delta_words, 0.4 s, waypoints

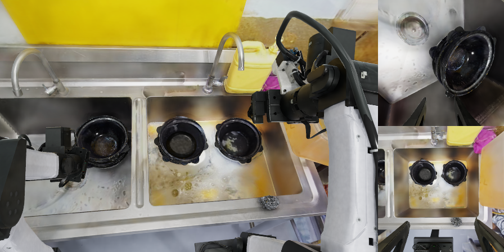R 240 437 323, -5 90 44, 99 1 10, 92. L -255 790 326, 6 90 44, 12 -45 89, 38. Camera 1000, 10 84 53, 99 -12 0

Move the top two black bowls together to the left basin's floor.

L right 7 down 24 away 19 tipaway 1 tipright 2 close 8
